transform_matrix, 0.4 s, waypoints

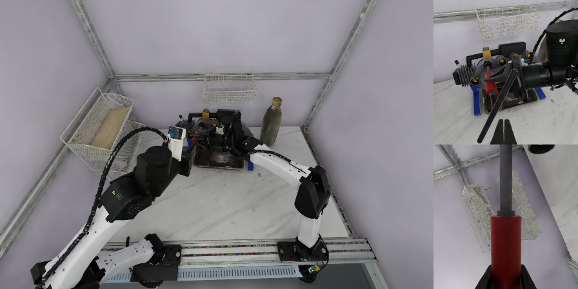R 387 135 314, 37 88 -30, -40 -14 -91, 24. L 246 150 419, 88 -33 -34, -35 -94 0, 0. Camera -118 58 881, 64 -1 -77, -2 -100 0
right matrix: 0.839 -0.399 0.371 0.387 -0.455 -0.137 0.880 0.135 -0.300 -0.907 -0.296 0.314; gripper: 0.024
left matrix: 0.318 -0.353 0.880 0.246 -0.121 -0.936 -0.331 0.150 0.940 -0.001 -0.341 0.419; gripper: 0.000

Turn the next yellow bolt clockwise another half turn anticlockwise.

right matrix: 0.842 -0.430 0.326 0.365 -0.417 -0.135 0.899 0.132 -0.343 -0.892 -0.293 0.330; gripper: 0.000
left matrix: 0.315 -0.345 0.884 0.247 -0.123 -0.938 -0.323 0.152 0.941 -0.007 -0.338 0.419
